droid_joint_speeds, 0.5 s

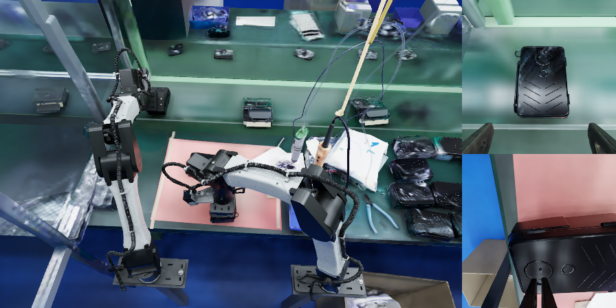R joints 60 112 88 -67 0 -30, 181 55 71, -1 -2 -100, 100 0 -1, 5. L joints 13 129 105 -21 9 9, 593 364 100, 71 0 -71, -1 -100 0, 93. Camera -164 23 891, 56 2 -83, 5 -100 1

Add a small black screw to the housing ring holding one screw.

[0.00, 0.00, 0.00, 0.00, 0.00, 0.00, 1.00, 0.00, 0.00, 0.00, 0.00, 0.00, 0.00, 0.00]
